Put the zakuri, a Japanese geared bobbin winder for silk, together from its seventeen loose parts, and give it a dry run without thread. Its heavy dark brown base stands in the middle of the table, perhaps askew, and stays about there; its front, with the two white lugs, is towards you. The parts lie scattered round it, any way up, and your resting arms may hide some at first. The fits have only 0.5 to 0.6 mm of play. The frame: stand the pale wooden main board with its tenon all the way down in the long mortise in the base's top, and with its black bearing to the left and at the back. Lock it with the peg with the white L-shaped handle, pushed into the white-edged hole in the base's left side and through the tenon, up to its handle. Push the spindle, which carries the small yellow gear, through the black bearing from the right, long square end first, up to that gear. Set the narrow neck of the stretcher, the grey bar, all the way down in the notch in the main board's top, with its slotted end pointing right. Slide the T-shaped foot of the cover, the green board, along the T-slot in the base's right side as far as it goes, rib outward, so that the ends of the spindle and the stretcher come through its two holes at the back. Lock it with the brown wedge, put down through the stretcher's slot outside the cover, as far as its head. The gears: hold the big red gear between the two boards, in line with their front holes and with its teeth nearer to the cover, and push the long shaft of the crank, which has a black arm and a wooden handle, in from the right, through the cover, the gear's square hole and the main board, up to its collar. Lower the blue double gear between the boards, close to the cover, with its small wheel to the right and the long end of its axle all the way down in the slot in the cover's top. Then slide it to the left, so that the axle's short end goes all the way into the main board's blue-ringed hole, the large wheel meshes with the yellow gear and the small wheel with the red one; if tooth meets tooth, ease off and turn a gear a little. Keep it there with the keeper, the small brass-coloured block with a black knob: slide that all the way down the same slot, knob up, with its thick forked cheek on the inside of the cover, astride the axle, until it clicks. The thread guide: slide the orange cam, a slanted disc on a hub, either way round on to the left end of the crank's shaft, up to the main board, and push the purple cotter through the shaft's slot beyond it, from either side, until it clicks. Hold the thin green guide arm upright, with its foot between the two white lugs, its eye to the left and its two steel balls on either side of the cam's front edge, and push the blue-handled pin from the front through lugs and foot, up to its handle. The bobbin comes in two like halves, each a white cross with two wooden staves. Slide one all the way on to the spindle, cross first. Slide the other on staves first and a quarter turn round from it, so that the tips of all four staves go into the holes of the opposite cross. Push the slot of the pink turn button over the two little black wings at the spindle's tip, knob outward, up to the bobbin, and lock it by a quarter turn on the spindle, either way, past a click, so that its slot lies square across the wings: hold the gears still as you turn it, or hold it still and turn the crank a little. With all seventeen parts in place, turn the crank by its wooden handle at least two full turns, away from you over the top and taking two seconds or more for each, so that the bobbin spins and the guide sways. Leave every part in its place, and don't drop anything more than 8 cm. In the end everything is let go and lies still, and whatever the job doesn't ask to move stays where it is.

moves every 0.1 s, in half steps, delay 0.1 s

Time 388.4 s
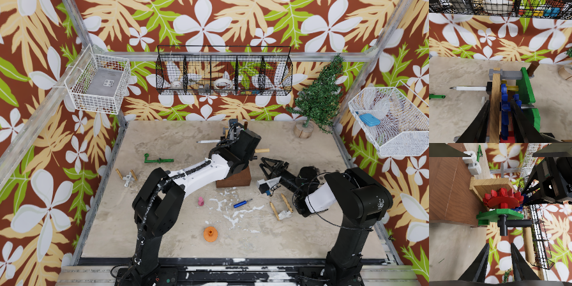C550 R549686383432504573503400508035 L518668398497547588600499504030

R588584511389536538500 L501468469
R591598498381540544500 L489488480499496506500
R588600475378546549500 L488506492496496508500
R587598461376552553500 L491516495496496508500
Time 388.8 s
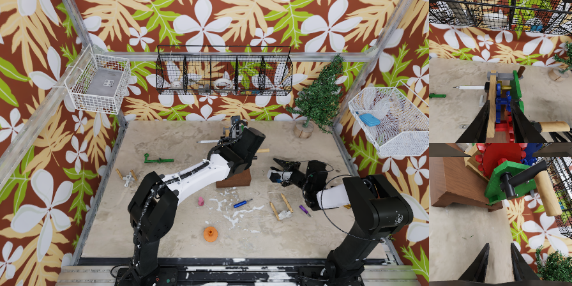C550 R564695385444530577524417550035 L520661394499545589600496503030

R580588440379558557500 L492514496496496508500
R573576428383562558500 L493512498498496507500
R565566412386568559500 L496512498498498507500
R557558402389572556500 L499510498
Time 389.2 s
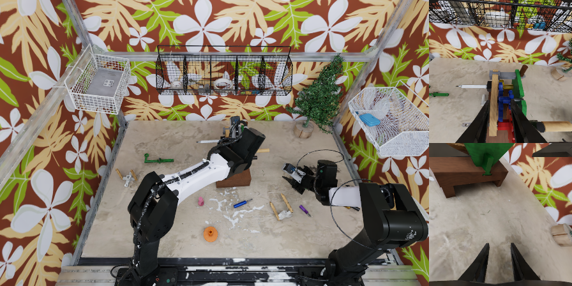C550 R578706378455557568560462571035 L518661393497546589600498504030

R548542394390576555500 L502510499
R542532389393580552500 L503510500
R535520384395588548500 L501508502
R529512379396592546500 L501508502
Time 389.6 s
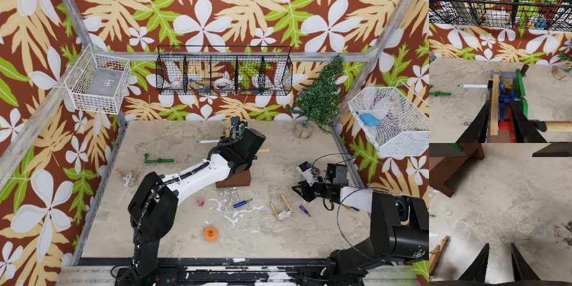C550 R587710365461576552587512548035 L518662393496546589600499505030

R522500377400598539500 L501508502
R520490378401604533500 L501508502
R519476392412612522500 L501508502
R522466406421622510500 L501508502
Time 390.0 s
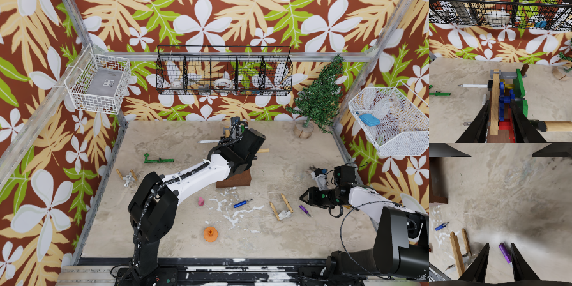C550 R591708350466588533592539493035 L518662393496546589600499505030

R525448454455628498500 L501506502
R529434495482630487500
R538422541515626490500
R552414571542626497500
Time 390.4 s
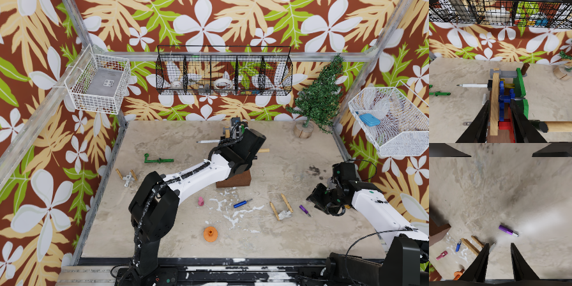C550 R593699346484594531571533438035 L518663393496547588600499505030

R588428568555624507500
R612438559561622515500
R643472521553616521500
R660496492546612525500
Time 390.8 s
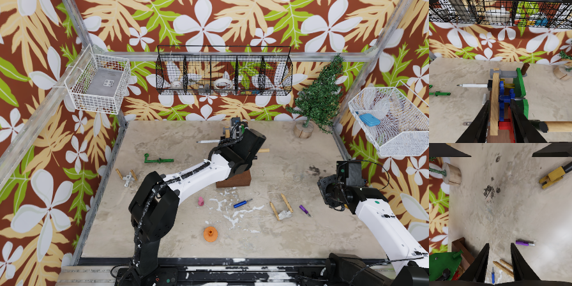C550 R604689354507583556526553419035 L518663393496547588600499505030

R659520465539600523500
R646532452536588520500
R617550447533570515500
R594560448528556513500
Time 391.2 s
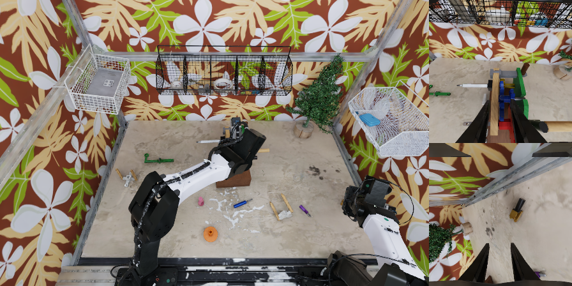C550 R630695346532575558475565429035 L518663393496547588600500505030

R554556465521534506500
R529548482514518504500
R511524501510506500500
R508506509509500498500
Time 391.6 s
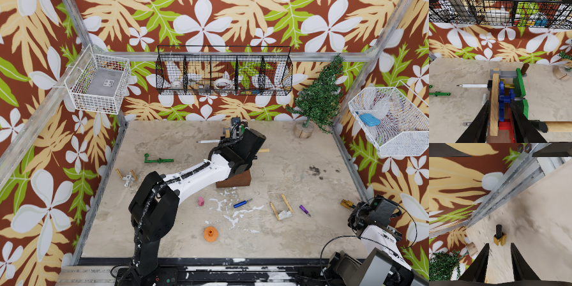C550 R638706338539574555456567440035 L518663393496546588600499505030

R508494509507500497500
R505496506
hold
hold
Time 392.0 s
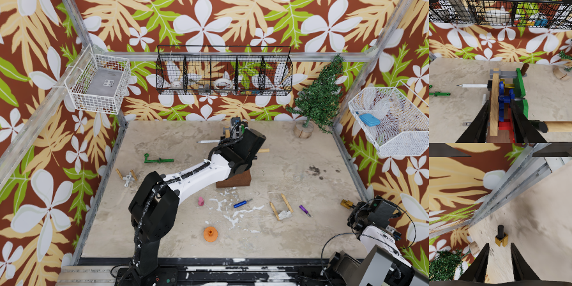C550 R639705339540572557457570443035 L518663393496546588600499505030

R500504500
R500504500
R500504500
hold
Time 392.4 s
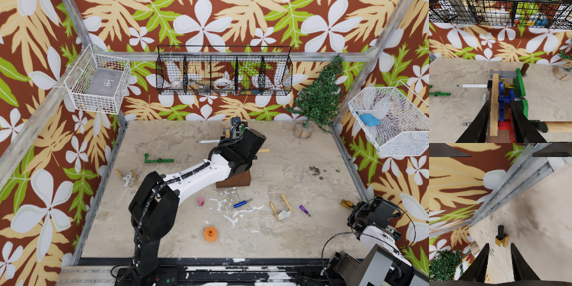C550 R639706339540571557457570443035 L518663393496546588600499505030

hold
hold
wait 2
R504504505
R509506511500500497500
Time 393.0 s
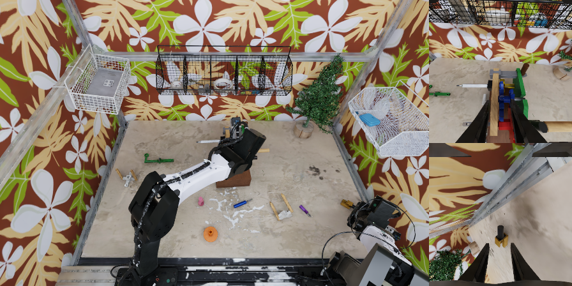C550 R639706339540572557457570443035 L518663393496546588600499505030

R511510514
R512506518503502495500
R512506518505502493500
R515506519505502493500
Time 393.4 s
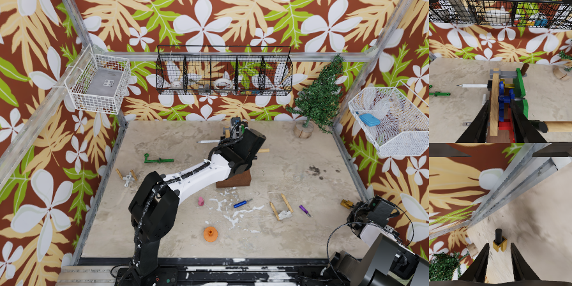C550 R640709340540572557456569442035 L518663393496546588600499505030

R515506519502502493500
R516504520502502493500
R516502520503502495500
R518502522505502493500
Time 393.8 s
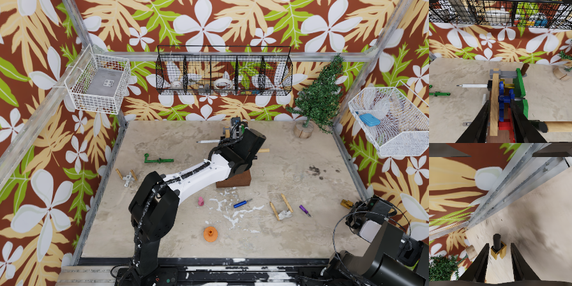C550 R642712342540572556456569442035 L518663393496546588600499505030

R519502521503502495500
R518502519503500495500
R514498514
R508498509
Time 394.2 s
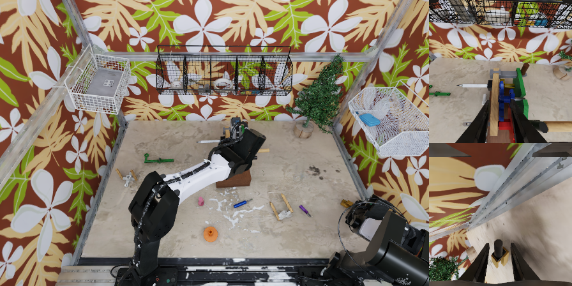C550 R643713344541571558457571444035 L518663393496546588600499505030

R502500506
R503500503
R503500503
R503500503
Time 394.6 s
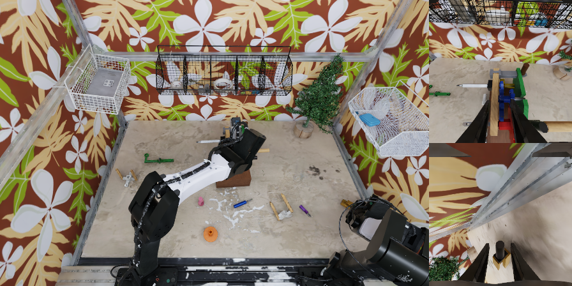C550 R644713345541570558457571444035 L518663393496546588600499505030

R503500503
hold
hold
R500500500499500498464
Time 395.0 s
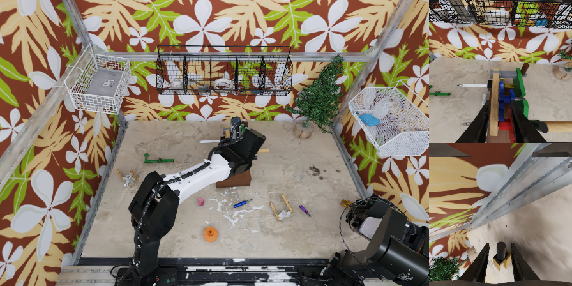C550 R644713345541570558457571444035 L518663393496547588600499505030

R500500500499500498464
R500498500499500498485
R501498502499500498487
R500498500499500498487
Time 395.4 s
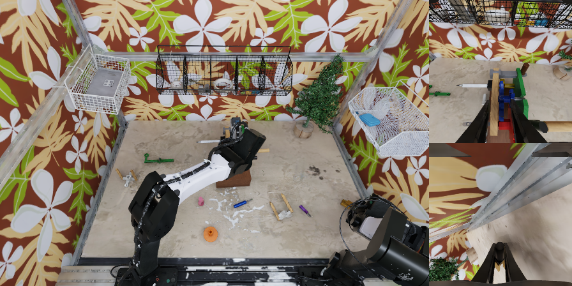C550 R644714345542571557457571444014 L518663393496547588600499505030

R500498500500500500487
hold
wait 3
R497488497498500501490
R495476491495500504490
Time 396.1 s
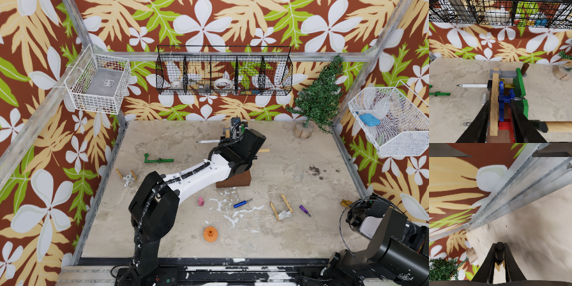C550 R644713345542571557457570443014 L518663393496547588600499505030

R483458508494486502490
R474440531497472500490
R439448565494444499490
R401462585491420502490
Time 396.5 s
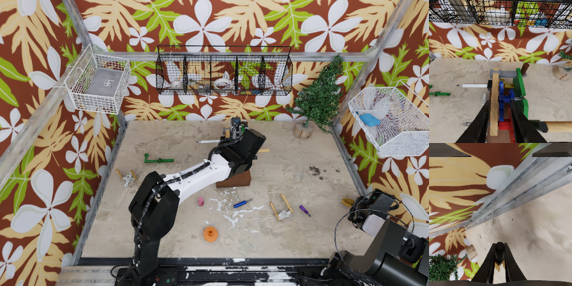C550 R642707346538573556461568438014 L518663393496547588600499505030

R371480588491402505490
R357488584491396505490
R348494573494392505490
R342492565499392506490
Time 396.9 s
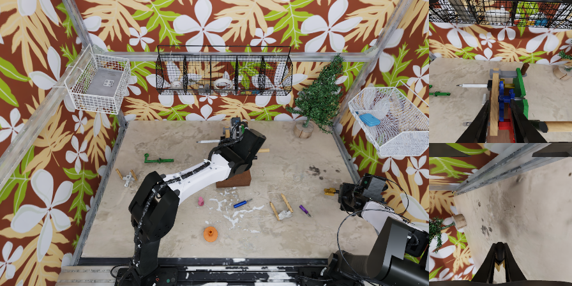C550 R624704359509577563494563423014 L518663393496547588600499505030

R339490555506392508490
R336488545509392508490
R331490533514392512490
R331490526517394515490
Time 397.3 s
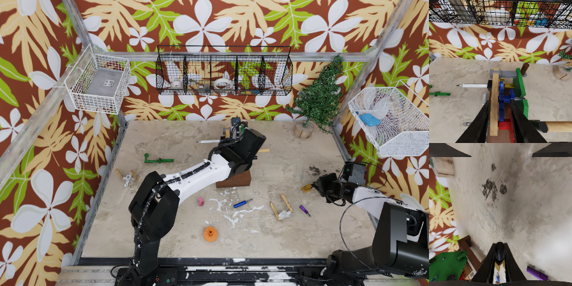C550 R601704368475579556533562429014 L518663393496547588600499505030

R356506516518412513490
R384516512518428513490
R428528504513456513490
R461532506512474511490
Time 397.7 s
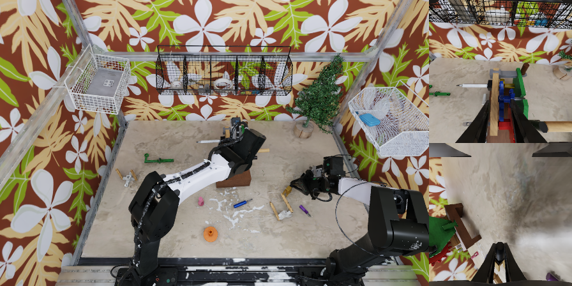C550 R581708368450576542557565449014 L518663393496547588600499505030

R479514509512486511490
R483504508510492510490
R484496503508494509490
R486496501506494511490
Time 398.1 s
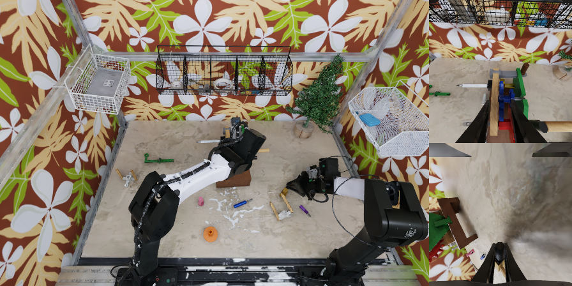C550 R579711370447575541559567455014 L518663393496547588600499505030

R485498497503494510490
R485498497503494510490
R487500497502496509490
R492500496502498506490
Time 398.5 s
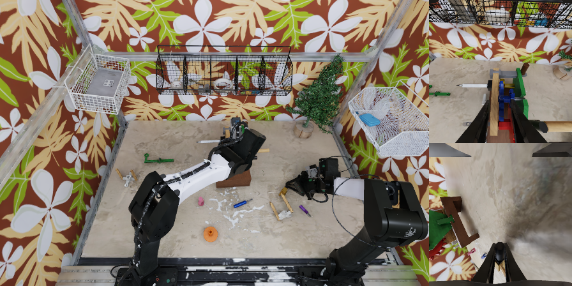C550 R578711370445573541559569457014 L518663393496547588600499505030

R496500498
hold
hold
hold
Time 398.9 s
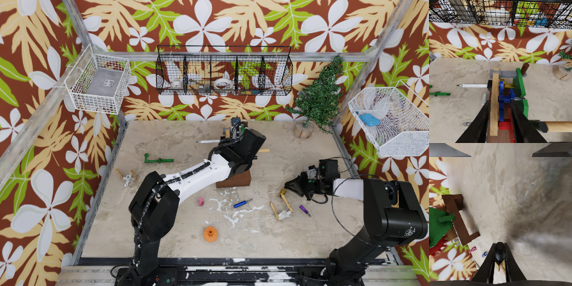C550 R577711369443571541558570458014 L518663393496547588600499505030

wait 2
R501506502
R500512503
R498518501
R497522497
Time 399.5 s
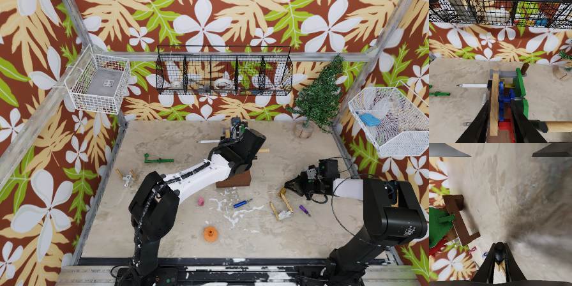C550 R577712370443571542558571459014 L518663393496547588600499505030

R497516497
R497510500
R498506501
R499506498
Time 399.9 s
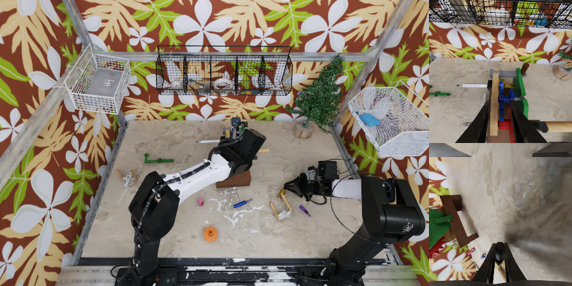C550 R577713370443570542557571459014 L518663393496547588600499505030

R500508497
R500508497
R500508497
R499506496
R499506496
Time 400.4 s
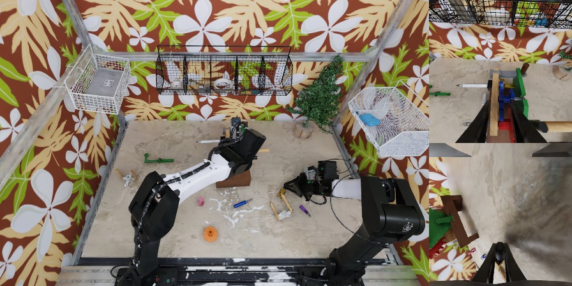C550 R576713370443570542557571459014 L518663393496547588600499505030

R502506496
R502506496
R502506496
R503506497
R503506497
R503506497
R500500500500500500490
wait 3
R500500500500500500514
R500500500500500500513
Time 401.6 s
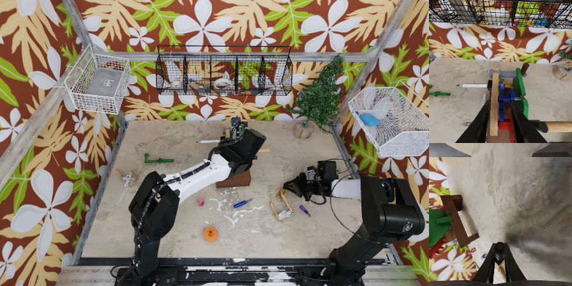C550 R576713370443570542557571459014 L518663393496547588600499505030

R500500500500500500511
R500494503
R500494503
R500494503
R500494503
R500494503
R500494503
R500494503
R500494503
R500494503
R500494503
R500494503
R500496503
R500494503
R498496504
R501496504
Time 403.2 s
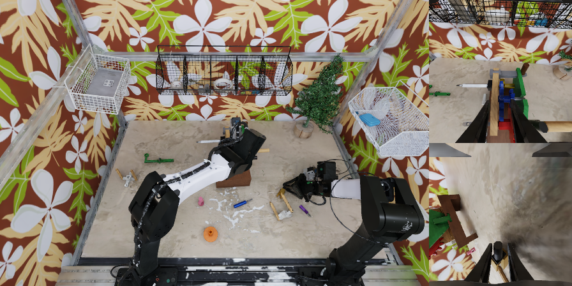C550 R576714369443571541557571458025 L518663393496547588600499505030

R501496504
R501496504
R498496504
R501496504
R501496504
R501496504
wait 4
R510488490
R518476475497498500500
R528470465490498498500
R538474454479500496500
R528488467460500489500
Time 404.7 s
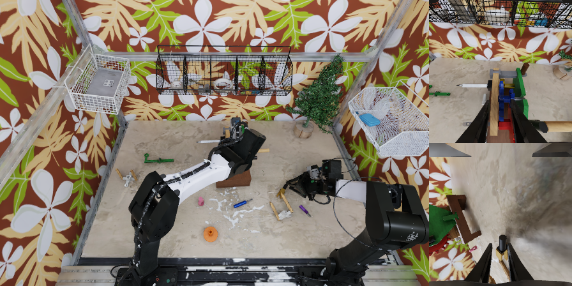C550 R579708369444570543558571460025 L518663393496547588600499505030

R515498480444498481500
R504510489431494471500
R497530480418492466500
R490544459411492459500
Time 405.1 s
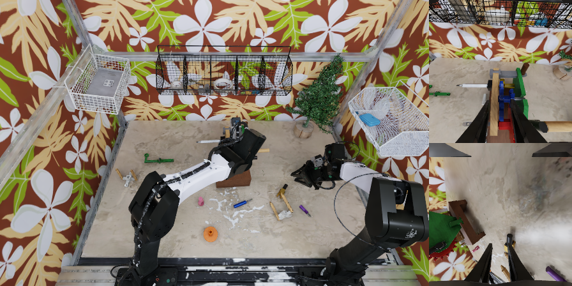C550 R582701375449580532564560451025 L518663393496547588600499505030

R493542447410492452500
R495534443419492450500
R498526443427492451500
R505526442439494459500
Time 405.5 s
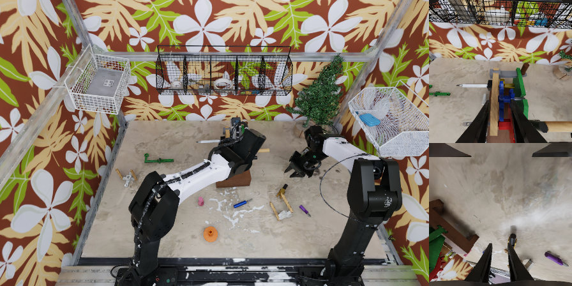C550 R577702378465594503577531444025 L518663393496547588600499505030

R509524447450496466500
R514524447459500474500
R516524453469502481500
R516524459473504486500
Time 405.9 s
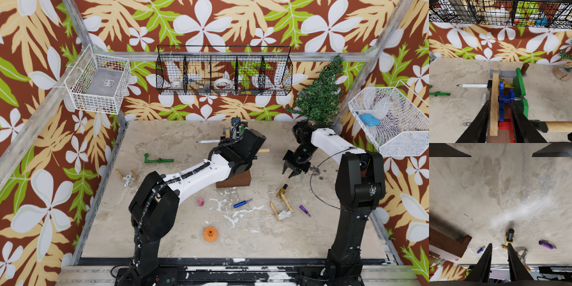C550 R575702376476596488582513444025 L518663393496547588600499505030

R512524464477504488500
R511524468478504489500
R509524470480504491500
R507520474484502493500
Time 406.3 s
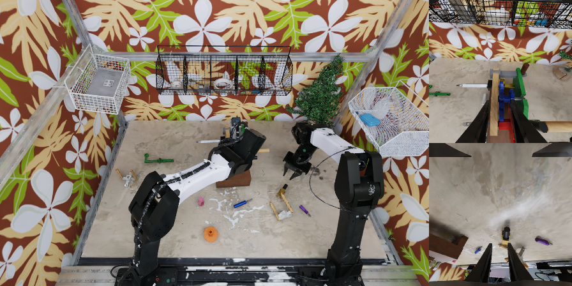C550 R576703374479596484582508443025 L518663393496547588600499505030

R505510483491502495500
R502504490
R501502494
R500502497
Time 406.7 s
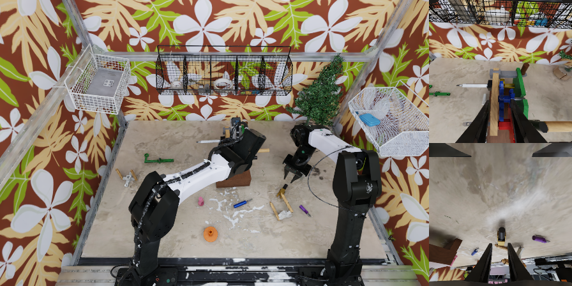C550 R577705372482596479581503442025 L518663393496547588600499505030

hold
hold
hold
hold
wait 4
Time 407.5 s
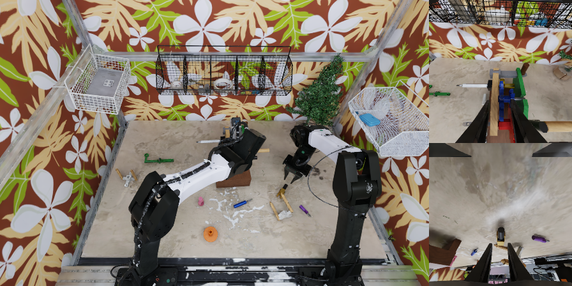C550 R577705371482596478581502441025 L518663393496547588600499505030

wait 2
R499516498499500498508
R496532495499502496508
R492546493
R492552496
R493550501
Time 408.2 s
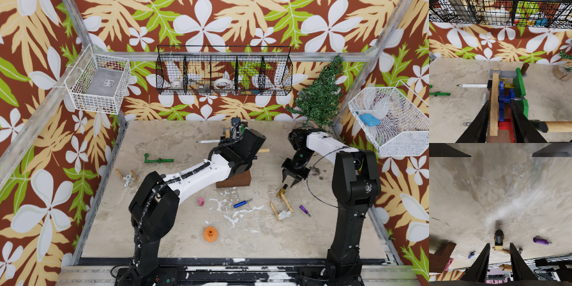C550 R576709369483596476581500441033 L518663393496547588600499505030

R494548502503504497500
R498532507
R499520511
R502508512
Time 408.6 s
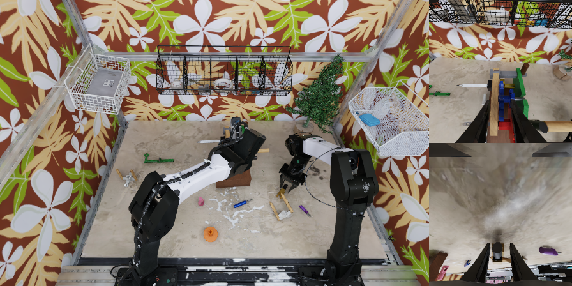C550 R575715367483595476581499441033 L518663393496547588600499505030

R502506509
R502504506
R501504504
R503504503
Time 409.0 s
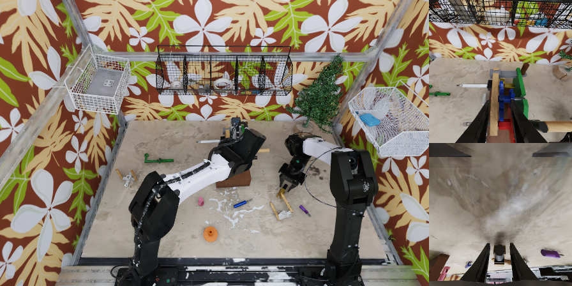C550 R575716368483596477580500440033 L518663393496547588600499505030

R501504502
hold
hold
R500500500500500500467
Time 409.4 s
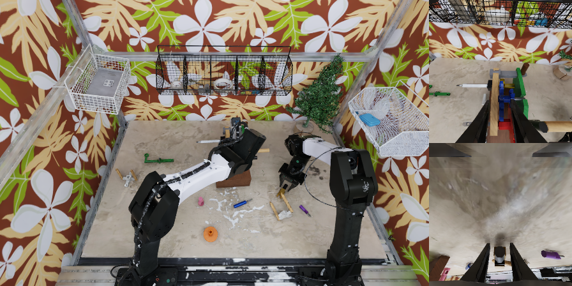C550 R575716369483596477580500440033 L518663393496547588600499505030

R500500500500500500467
R500500500500500500486
R500500500500500500487
R500500500500500500487
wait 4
R500480497497500500490
R502460493
R501430504501494502490
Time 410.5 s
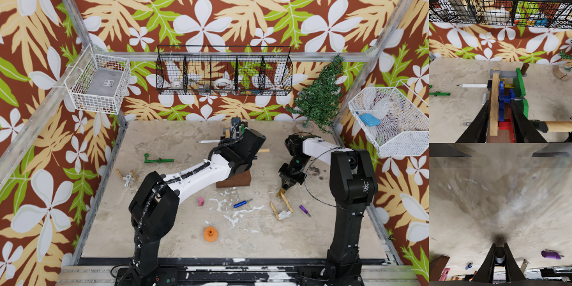C550 R575716368484596477580499440014 L518663393496547588600499505030

R498404520507490505490
R495376561527476511490
R493362587542462517490
R490356606558446520490
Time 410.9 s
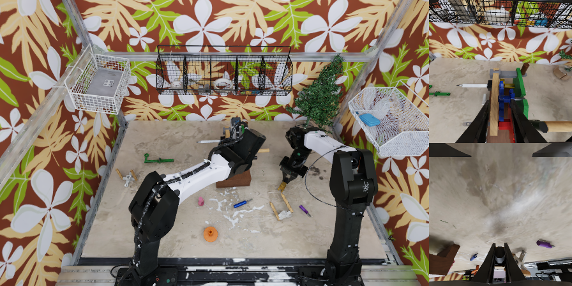C550 R575707374484597481583503444014 L518663393496547588600499505030

R486354614568434520490
R483352609576424518490
R477348606585416516490
R466340592592408513490
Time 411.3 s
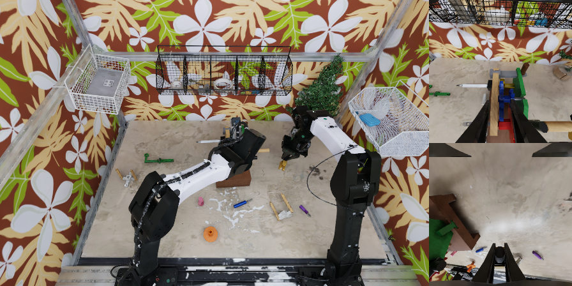C550 R573689391478597506594523475014 L518663393496547588600499505030

R456322582601404511490
R440302553608400510490
R428286532614398511490
R414290492614394511490
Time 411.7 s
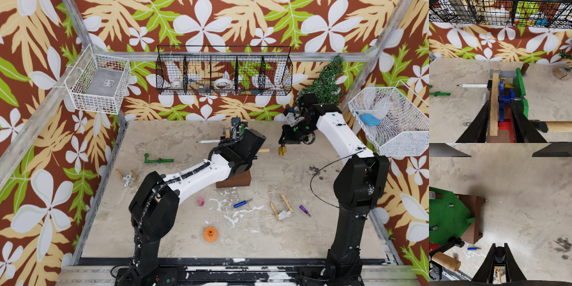C550 R568674400466590528593527525014 L518663393496547588600499505030

R405308461608392510490
R388340434601386514490 L499492483494500502500
R376358420596382520490 L498484463488498502500
R371386429583380536490 L506458431483500504500
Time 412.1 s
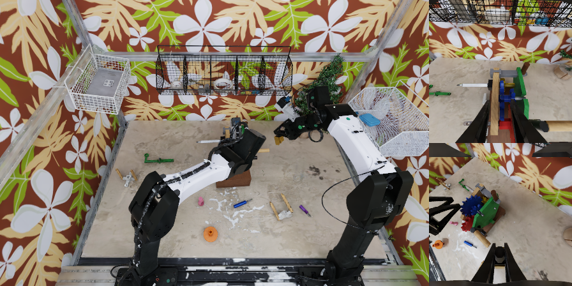C550 R557654394444573540567510574014 L518663393496548588600501505030

R369404439570380546490 L513424405480502501500
R383434482550396555490 L533406401484506500500
R399466517529410561490 L540406406487508500500
R426496536511432558490 L537434431490506500500
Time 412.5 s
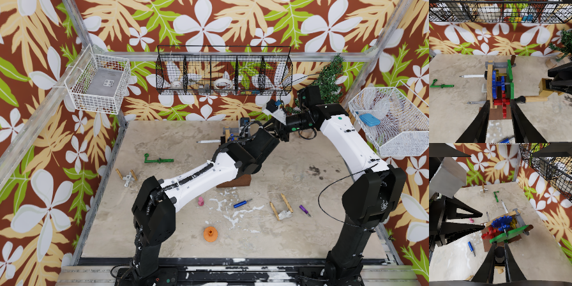C550 R539648390417553519520497598014 L526654381500554584600500500030

R449510536500448554490 L533472458493504503500
R466494515503466542490 L515514480492500509500
R476474502509478534490 L504532492493498513500
R478472489513486523490 L493520498495496509500
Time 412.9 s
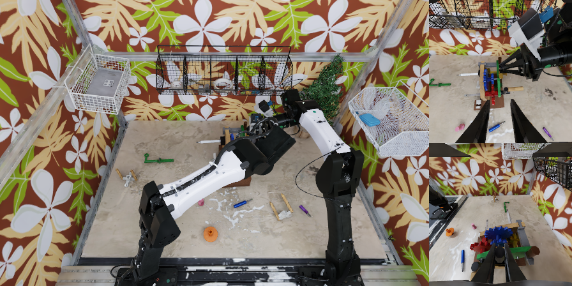C550 R532658398407537499500503600014 L532646374505556583600498496030

R474476487512486521490 L493506498
R474476487512488518490 L496500498
R472476487513488513490
R472476487514490512490
